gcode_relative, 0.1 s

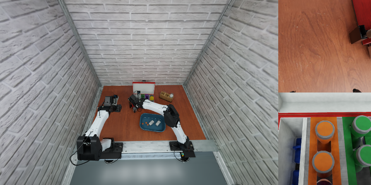R 404 61 119, 71 -5 -70, -7 -100 0, 40. L 314 262 150, 56 -18 -81, -19 -98 8, 56. Camera -124 69 906, 63 -1 -77, -2 -100 0

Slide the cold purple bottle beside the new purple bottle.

T1 G91 G1 X1.0 Y-0.8 Z0.4 A0.0 B0.0 C0.0 S41.4
T2 G91 G1 X0.0 Y0.0 Z0.0 A0.0 B0.0 C0.0 S56.3
